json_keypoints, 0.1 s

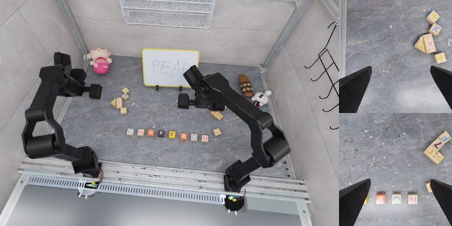R 277 -138 158, 32 -2 -95, 0 -100 2, 84. L 295 378 152, 38 0 -93, 0 -100 1, 84. Camera -184 -38 819, 53 3 -84, 9 -100 2
{"right": {"points": [238.7, -135.9, 271.5, 276.8, -86.0, 156.7, 277.3, -190.2, 158.9]}, "left": {"points": [249.7, 378.3, 262.7, 295.2, 325.5, 151.9, 295.1, 429.8, 151.3]}}

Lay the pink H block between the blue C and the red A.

{"done": true}
